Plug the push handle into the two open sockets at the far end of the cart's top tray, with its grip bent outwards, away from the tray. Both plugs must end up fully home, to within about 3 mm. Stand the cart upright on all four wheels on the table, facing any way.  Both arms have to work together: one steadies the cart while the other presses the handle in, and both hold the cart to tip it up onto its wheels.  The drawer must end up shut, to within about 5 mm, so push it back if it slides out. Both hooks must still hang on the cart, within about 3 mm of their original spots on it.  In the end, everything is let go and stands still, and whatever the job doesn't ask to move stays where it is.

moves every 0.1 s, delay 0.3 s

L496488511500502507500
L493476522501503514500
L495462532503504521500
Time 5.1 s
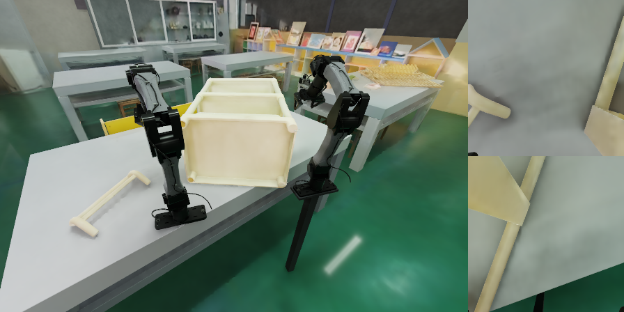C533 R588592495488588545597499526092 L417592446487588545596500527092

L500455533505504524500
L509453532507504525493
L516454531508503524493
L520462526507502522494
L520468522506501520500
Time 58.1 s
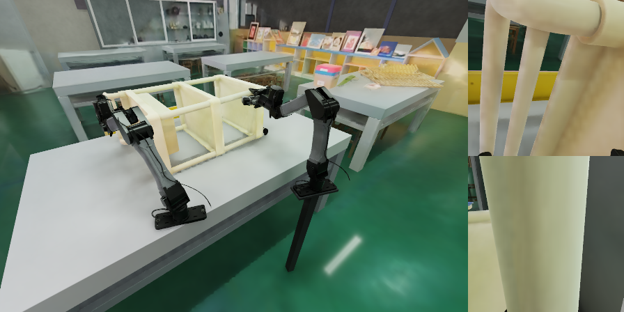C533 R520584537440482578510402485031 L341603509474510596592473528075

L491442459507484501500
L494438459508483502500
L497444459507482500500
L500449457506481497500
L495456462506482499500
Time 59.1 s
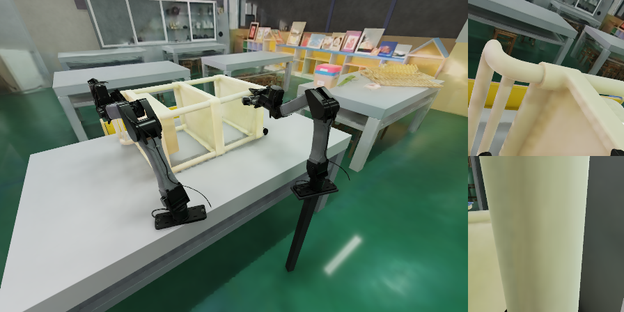C533 R520584537440482578510402485031 L351581496470508595585458531075

L511459468509481501500
L516463467509480499500
L508466469508481501500
L509463469510480501500
L511465468510479501500
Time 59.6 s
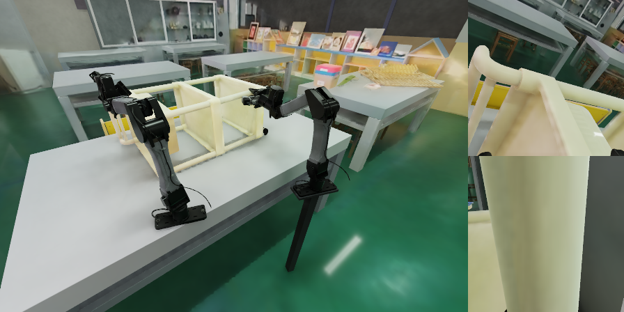C533 R520584537440482578510402485031 L362571492465506594580450533075

L518467468511479500500
L510468469510480501500
L509468467512479501500
L510471467512479500500
L518474468513479499500
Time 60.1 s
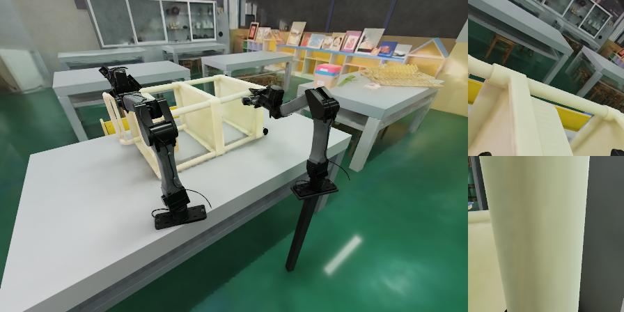C533 R520584537440482578510402485031 L376564490462503592576444533075

L509472468512480500500
L508471464514479500500
L509473462515478499500
L517476462516479497500
L508474464516480499500
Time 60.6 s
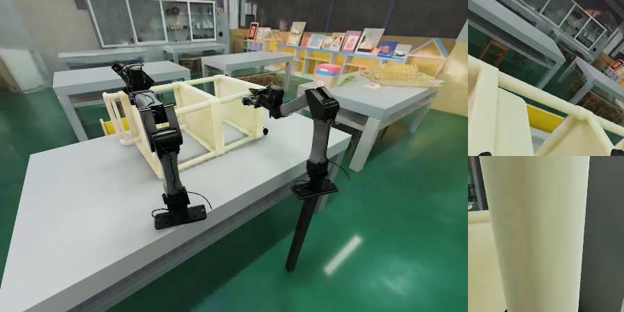C533 R520584537440482578510402485031 L390559489459498591572439531075

L504472460518479498500
L505474457519478496500
L515476456521479495500
L505474457519480496500
L500476454520479494500
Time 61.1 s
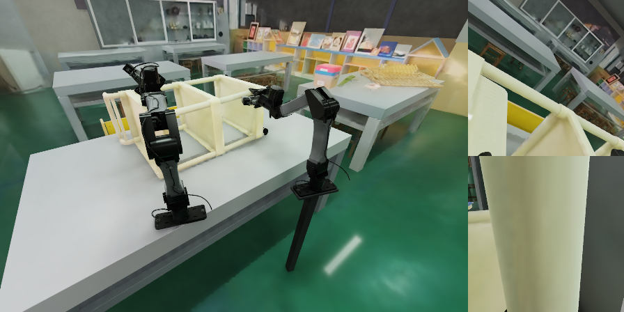C533 R520584537440482578510402485031 L404557486455494589567432530075

L501480451521478491500
L509486449521480489500
L499485455519481491500
L492488452519480489500
L494494451519480486500
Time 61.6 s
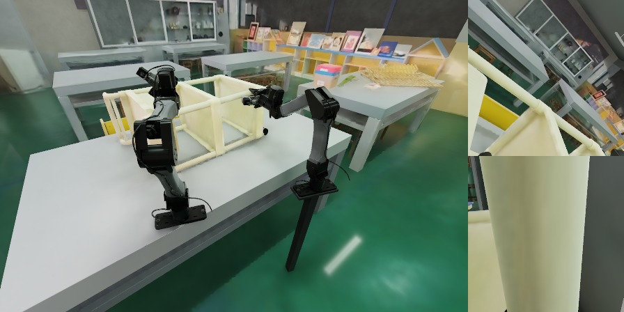C533 R520584537440482578510402485031 L420556481453488587561424523075

L503501449519482484500
L504504447519484481500
L498508446519483478500
L491509449517483478500
L489515452517483477500
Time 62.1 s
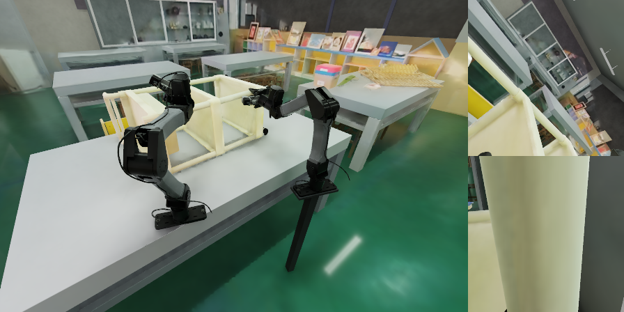C533 R520584537440482578510402485031 L432557475451483586553417514075

L488522454516485476500
L486524458514486477500
L484522461515488475500
L484520463518490473500
L484530469516490475500
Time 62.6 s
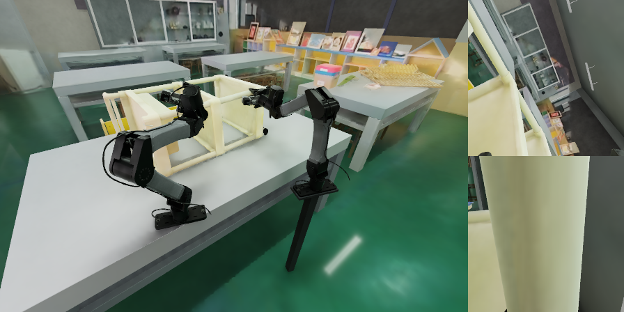C533 R520584537440482578510402485031 L445563465450481584537407501075

L483539476513489478500
L481541482510488480500
L476539494506484485500
L471535504502481488500
L467530508501479490500
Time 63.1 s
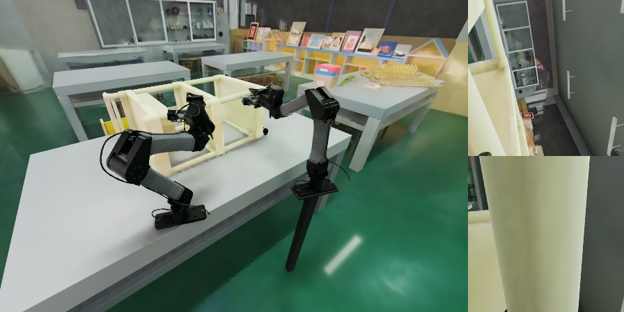C533 R520584537440482578510402485031 L451575460449479583517402486075

L461520507501478491500
L459507503503478491500
L459496499505479490500
L462493496505481490500
L467497492504483491500
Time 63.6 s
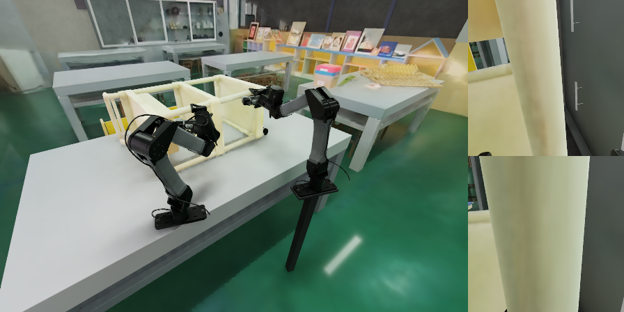C533 R520584537440482578510402485031 L451588468443482580516402489075

L468500491502483492500
L469502490501484493500
L468501490501484493500
L469501489501484494500
L470502491500484494500
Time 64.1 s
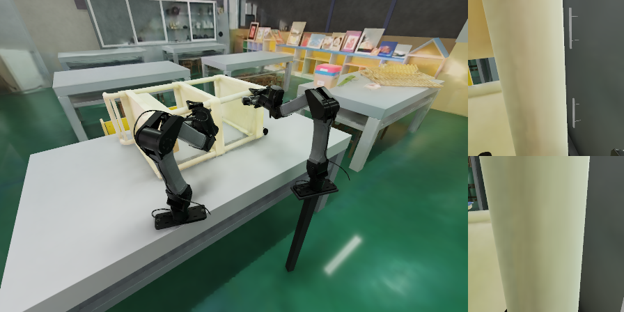C533 R520584537440482578510402485031 L446586474435481574513402487075

L471504490500484495500
L473502488500485495463
L475503485500486495463
L476501483501487494480
L476500483501487494500
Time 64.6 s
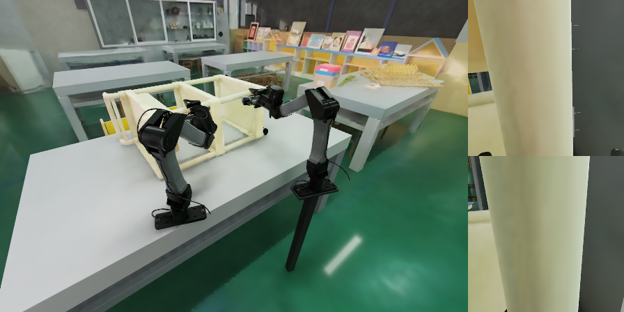C533 R520584537440482578510402485031 L443586476432481571513402486067

L476500483501487494500
L476500483501487495500
L479500484501488495462
L484500485500490496462
L488499487500492497470
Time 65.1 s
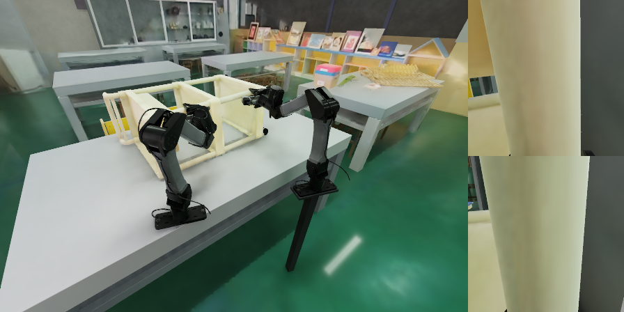C533 R520584537440482578510402485031 L441586476430482569513402487039

L489499487500492497470
L489499487500492497470
L488499487500492497490
L489499487500492497490
L489499487500492497490
L489499487500492497490
L488499487500492497490
L488499487500492497490
L489499487500492497490
L489499487500492497490
R501500500499500501490 L495493494499496500490
R502500500498500503490 L502487500498500502490
R499498498497499504490 L501478495497499504490
R497496495496498506490 L499469490495498505490
R491495489494497508490 L496457482494497507490
R486493484493497510490 L492446474493495510490
R481491478491496512490 L488435466492494512490
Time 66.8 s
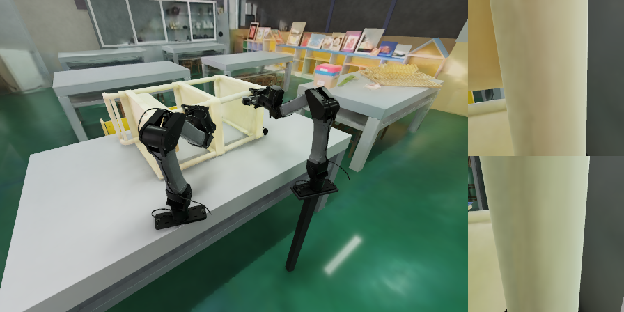C533 R520584537440482578510402485031 L440587475428483567511402487031

R477491474490495513490 L486428461491493514490
R483494480491496512490 L490435468493494513490
R485496482491496511490 L493439473494495513490
R485496482491496511490 L494438474493496514490
R482495479489496512490 L493432471492497515490
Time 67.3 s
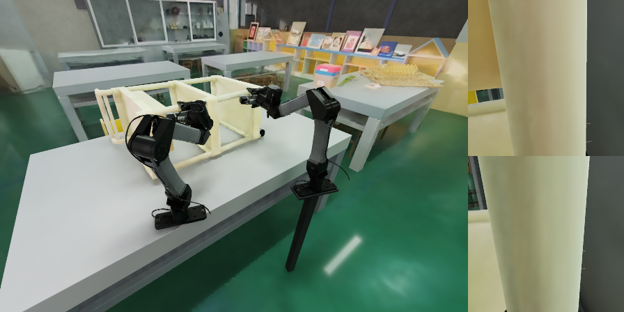C533 R516581532439482578515402488031 L437580469426485566514401493031

R480495477489495513490 L493429468491497516490
R477495474488494513490 L493424466490497517490
R476495474488494514490 L494422467490497518490
R479496476488494513490 L495426471490498517490
R478494477488494513490 L496425473490499518490
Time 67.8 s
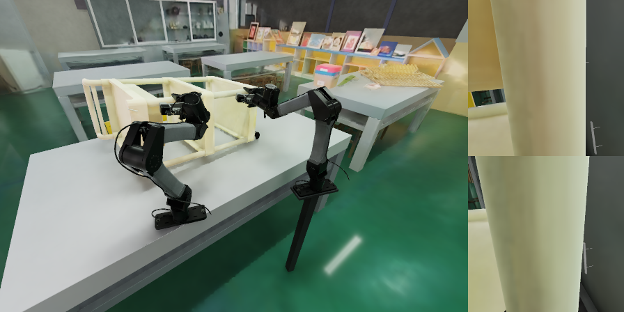C533 R511579527440482578522403494031 L434569462424484563520402499031

R476493477488494512490 L497424475490500518490
R477492478488494511490 L498427477490501518490
R475490477487494512490 L498425478489502519490
R473490476487494512490 L499424478489503519490
R474489477488494511490 L500427480489503519490
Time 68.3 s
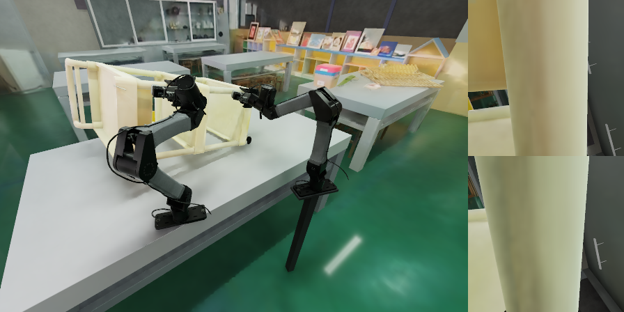C533 R505577521440482578533406503031 L431553455422484560527404510031

R473490477487494512490 L502426483488505521490
R474490478486494512490 L504425487488506521490
R477491481487495512490 L507429492489507521490
R476492480486495513490 L509428496488509523490
R474494479485496514490 L510428498488510524490
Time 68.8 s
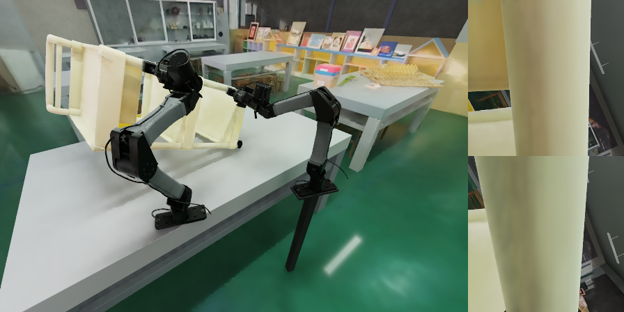C533 R498574514439484578541410513031 L429538450419486557531408522030

R476494482486496513490 L511434500489511523490
R473496480485496514490 L513434503488512524490
R470497479485496516490 L515434507487513525490
R475498484487497514490 L516443508489514524490
R473503481486497516490 L519447510488515525490
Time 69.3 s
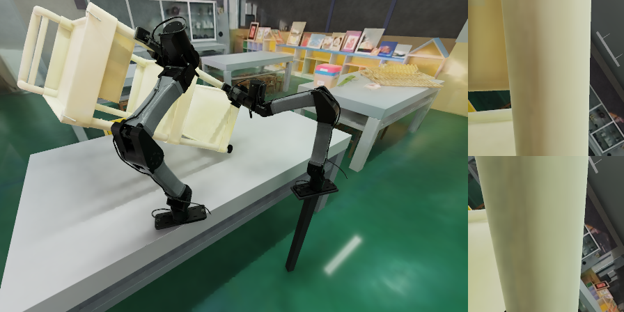C533 R491572506439488578550417526031 L427519447418488555538416538030

R472505478485497517490 L523449512487516526490
R469510475483497519490 L528448518484517528490
R466515472481498521490 L532452520482518529490
R465519470482498522490 L535466522482518529490
R466522471482498522490 L538479524482519529490
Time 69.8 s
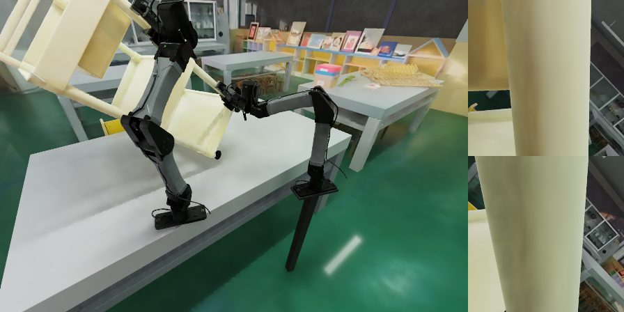C533 R484573499440492580559429538031 L428505449418488556546428552030

R473514479487498518490 L536486521486519525490
R476514480488497518490 L538490524486519524490
R476516480489497519490 L540492527486518524490
R475515479490496520490 L540494526486517524490
R474520478490496520490 L541497526485516524490
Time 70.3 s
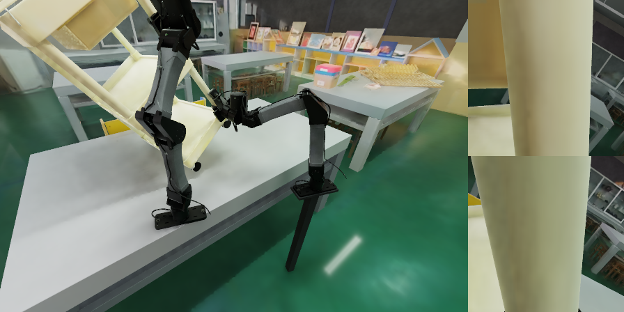C533 R475585489444500583571448548031 L432499453422487561558448563030

R474522477491495520490 L540499526485516523490
R476519479492494519490 L538498523487515522490
R477523479494493518490 L538505520488514521490
R477527478495492518490 L537511514490514521490
R478523479497491516490 L531510508492512519490
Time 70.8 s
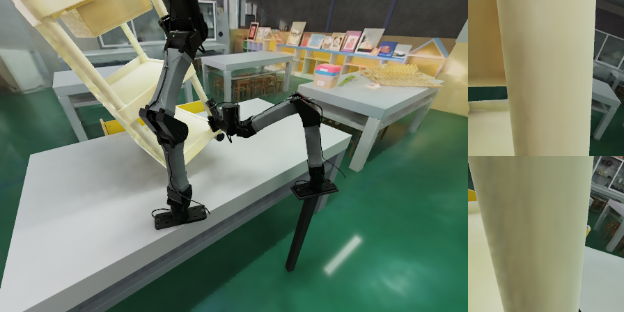C533 R471597483449504586580466549031 L440502461427488567567465566030

R478520478497491516490 L524510502493510517490
R479517479499491514490 L519510498495508516490
R479517480500490512490 L514511494496506514490
R480516481500490511490 L510511492497504512490
R483512484501491509490 L505508492497502510490
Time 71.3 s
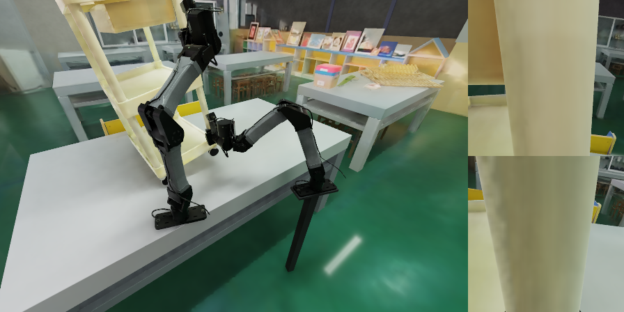C533 R468613478452506587586484549031 L453513469437487576577485562030

R485509487502492507490 L500506490498500508490
R487501489504492504490 L492499487500499506490
R488499490504493503490 L488497484501498504490
R489497491505493502490 L484494483501497503490
R489497491505493501490 L483494484501497503490
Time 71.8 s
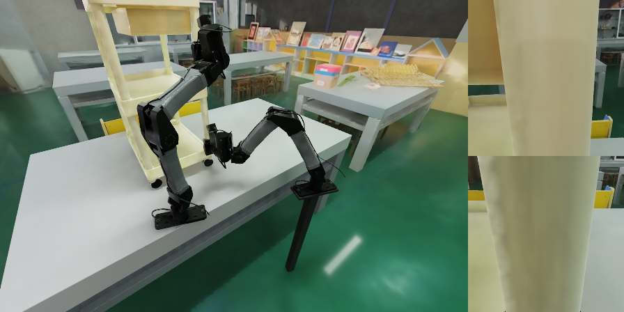C533 R465624474450505586586497550031 L462522472444485581582498557030

R489498491505494501490 L484495486501496503490
R489500491504494502490 L485497487500496503490
R489502490504494502490 L486498489499496504490
R489503490503494502490 L487499490499496504490
R489505489503494503490 L488501492498496504490
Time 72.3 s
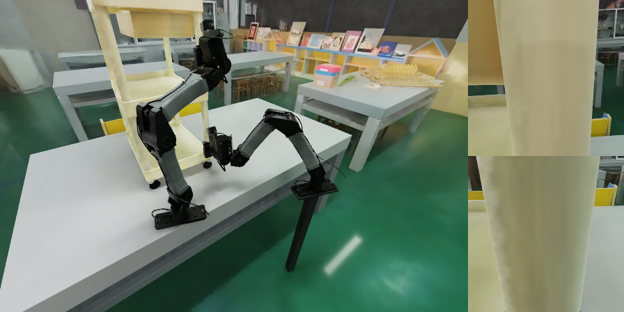C533 R464627473449504586586500551031 L464525472446484582583501555030

R489505489502494502490 L488502492498496504490
R489505490502494502490 L487501492498496504490
R490504490502494502490 L487501492498496504490
R490504490502494501490 L487501493498496503490
R490504490502494501490 L487501493497496503490
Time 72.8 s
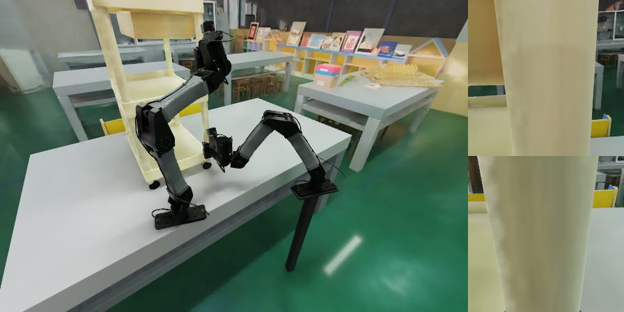C533 R464628473449503586586500551031 L465526471446483582584501555030

R490504491501494501490 L487500493497496503490
R490504491501494501490 L487500493497496503490
R490504491502494501490 L487500493497496503490
R490504491502494501490 L487501493497496503490
R491504491501495501490 L488500494497496503490
R491504491501495501490 L488500494497496503490
R491504491501495501532 L488501494497496503533
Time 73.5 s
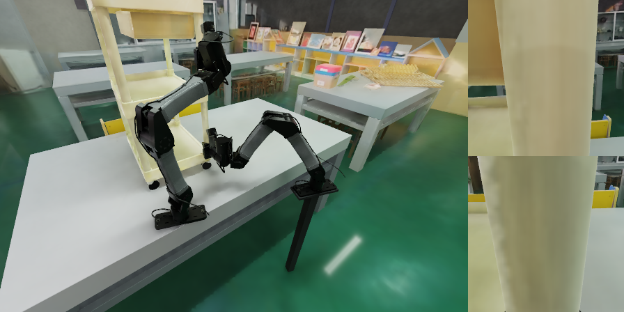C533 R464628472448502586586501552031 L465526471446482582584501555030

R491504491501495501532 L488500494497496503533
R491504492502495500527 L489501494498496502527
R495499499504497498500 L500504498
R499495506504500499500 L504507502
R499495505504500498500 L504507502
R499495504504500498500 L505506502
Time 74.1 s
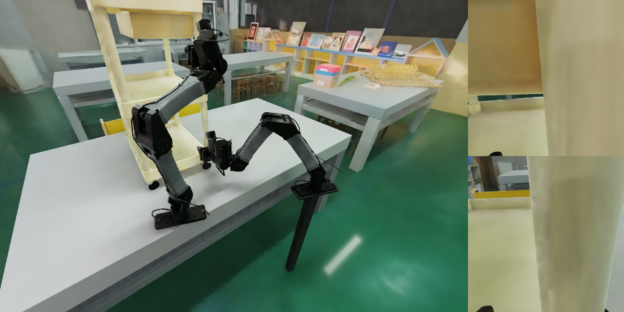C533 R461630468444503583583504556062 L460524469444482581581505558062

R506495492503500498513 L510506490500504499513
R513495483502500499513 L514506481500507499513
R518497478501501500507 L517504476500509499507
R515493482 L510498481501507499500
R514484485500503504500 L507498485501506499500
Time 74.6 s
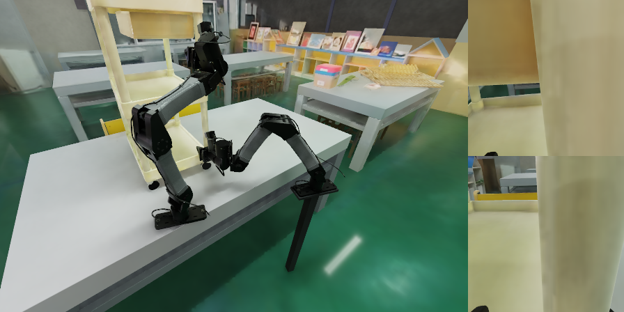C533 R461631468443501582582501557071 L461527468444483581581507558071

R517479490500505505500 L508501488500505500500
R519480492500506504500 L510502488500506501500
R518478491500505504500 L508501489500506501500
R516477492500505505500 L507500490500505500500
R516478494499505505500 L507500492500505500500
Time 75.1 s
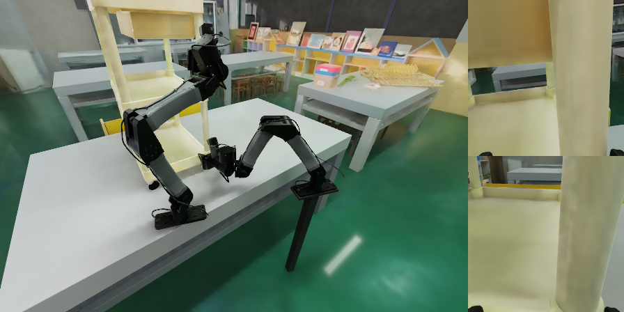C533 R464635461440503580580498560074 L465528460451484586586507551074

R515479495499506504500 L508501493500505501500
R515480494499505504500 L509503494500505502500
R514480495499505504500 L509503495499504502500
R513482498499505504500 L508501497500503501500
R511482500499505504500 L507499499
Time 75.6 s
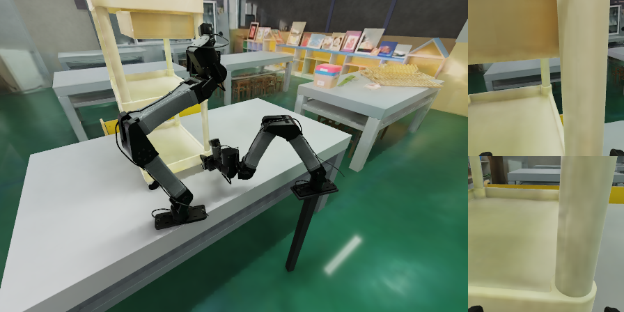C533 R467634457440502580580498560074 L465528456455484588588506546074

R511481502499505504500 L506499500
R510482501499505504500 L506499501
R510482501500505504500 L506499501
R508484501500504503500 L506499501
R506491501500503502500 L506500501
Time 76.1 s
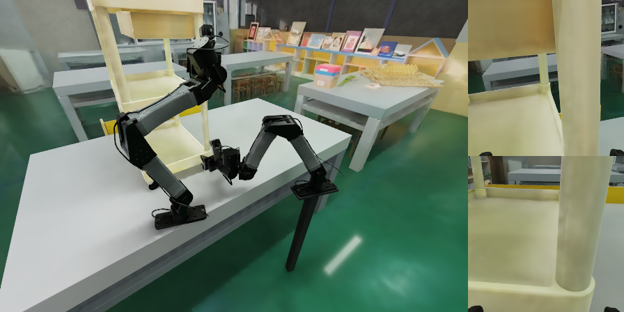C533 R468634456440502580580498560074 L466528454456484588589508545074

R503498501 L505500502
R501502500 L504500502
R500502499 L504500502
R499502499 L504500502
R499502499 L504500502
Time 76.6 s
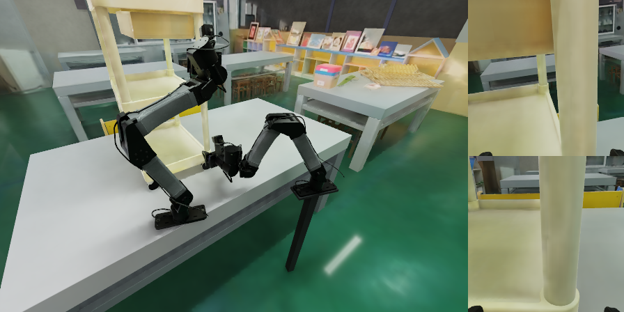C533 R470629456444500583583501556074 L466528454457484589589507545074

R499502500 L504500502
R499502500 L503500502
R499502500 L503500502
R499502500 L503501502
R499502500 L502501501
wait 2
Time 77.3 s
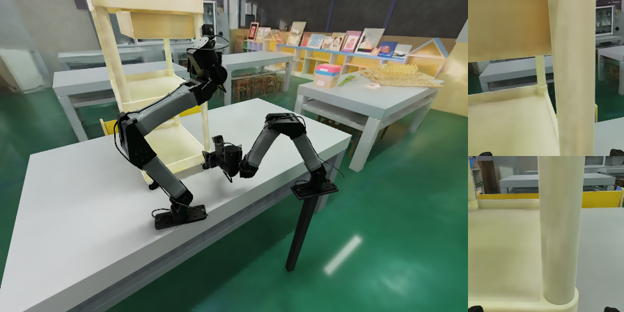C533 R470629456444500583583501556074 L467528454458484589590507544074

hold
hold
hold
hold
hold
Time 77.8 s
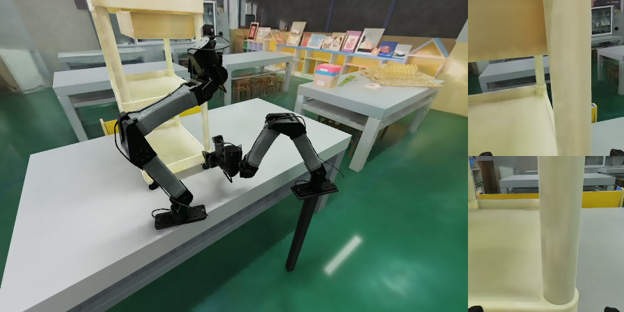C533 R470629456444500583583501556074 L467528455458484589590508544074

hold
hold
hold
hold
hold
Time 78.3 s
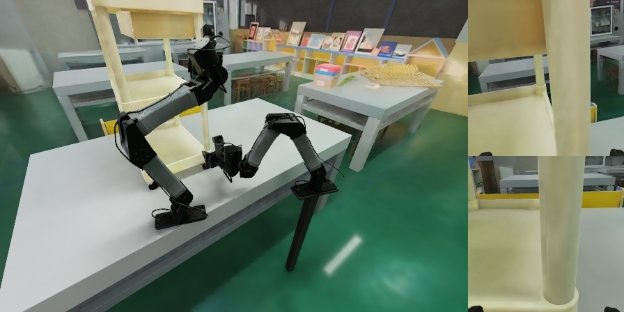C533 R470629456444500583583501556074 L468528455458484589590508544074

hold
hold
hold
hold
hold
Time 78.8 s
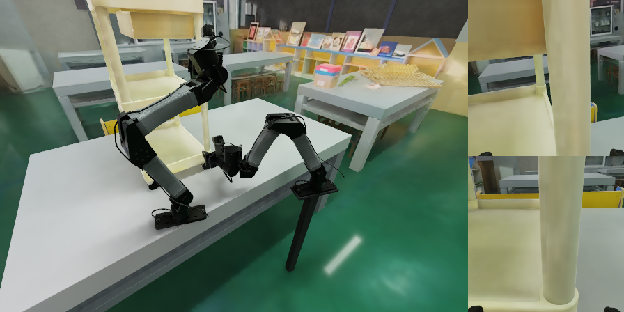C533 R470629456444500583583501556074 L468528455458484589590508544074

done
